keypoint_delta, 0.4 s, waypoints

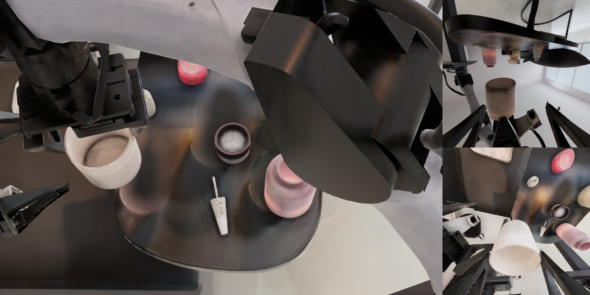R -156 554 267, 1 100 0, 98 -1 22, 73. L -230 606 268, 89 17 42, -43 2 90, 92. Camera 1328, -4 91 41, 100 5 0

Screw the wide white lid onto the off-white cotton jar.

R500500500504499501495500499 L536499502521503481498502471
